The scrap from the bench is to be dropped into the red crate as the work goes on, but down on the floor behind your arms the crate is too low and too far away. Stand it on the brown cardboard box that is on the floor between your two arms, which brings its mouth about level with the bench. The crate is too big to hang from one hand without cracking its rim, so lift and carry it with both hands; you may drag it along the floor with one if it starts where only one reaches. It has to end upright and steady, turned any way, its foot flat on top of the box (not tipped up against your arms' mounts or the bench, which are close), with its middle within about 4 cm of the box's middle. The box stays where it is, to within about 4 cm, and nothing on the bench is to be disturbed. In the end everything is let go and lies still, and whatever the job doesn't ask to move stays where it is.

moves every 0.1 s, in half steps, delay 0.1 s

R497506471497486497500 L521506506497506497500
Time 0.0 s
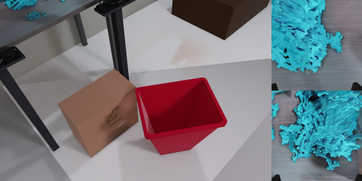C549 R407579567468589532573501569095 L297579464470589533574500568094

R493514441496474493500 L544514513495512494500
R495516431496470493500 L550516513494512492500
R503516419495464491500 L559516506494512492500
R510514419495462491500 L562514503494512492500
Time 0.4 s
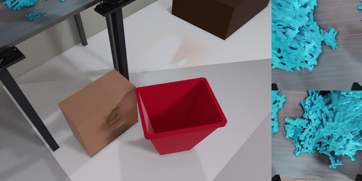C549 R405581560468591527565500576095 L302581467475591533579499562094

R511512429496468493500 L557512500495510494500
R514516423495464491500 L560512500492510494500
R516518419497460490500 L561516499492512494500
R516514432496466493500 L551514499492510494500
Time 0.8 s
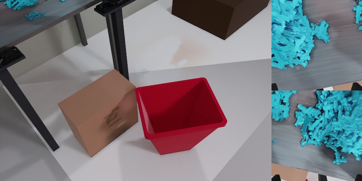C549 R405583549467592520550499587095 L311583469480592533584499555094

R522514430496464493500 L553516495492510494500
R527516426497462490500 L557516494492514494500
R523514437498466491500 L549514493493510495500
R527516436498464491500 L553514492492514496500
